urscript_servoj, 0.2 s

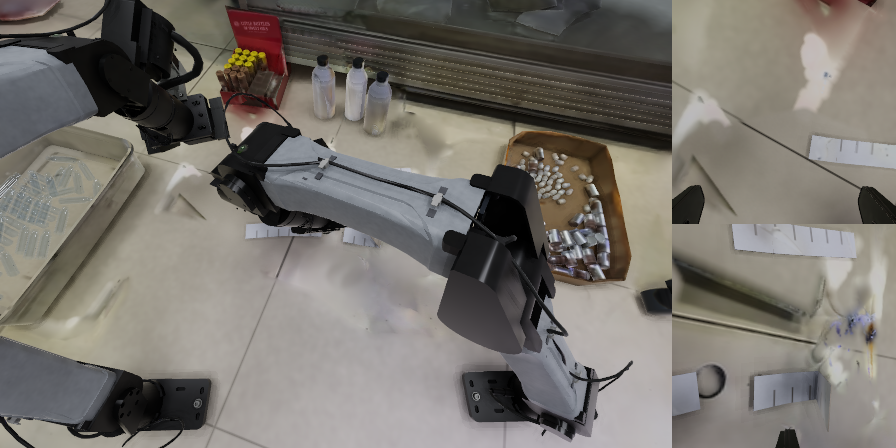R joints 58 136 122 -89 33 63, 298 -12 102, 35 -46 -82, -11 -89 45, 0. L joints -10 102 84 -43 -7 -21, 440 248 157, 49 2 -87, 18 -98 8, 91. Camera 56 3 550, 44 -1 -90, -2 -100 0
servoj([1.0091, 2.3654, 2.1216, -1.5595, 0.5769, 1.1014]) # right
rq_move(255) # right
servoj([-0.1806, 1.7866, 1.4699, -0.7514, -0.1153, -0.3593]) # left
rq_move(3) # left

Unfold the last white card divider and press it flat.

servoj([1.0037, 2.3853, 2.1209, -1.5718, 0.6033, 1.1322]) # right
servoj([-0.1625, 1.7902, 1.4370, -0.7647, -0.0901, -0.3484]) # left
rq_move(1) # left
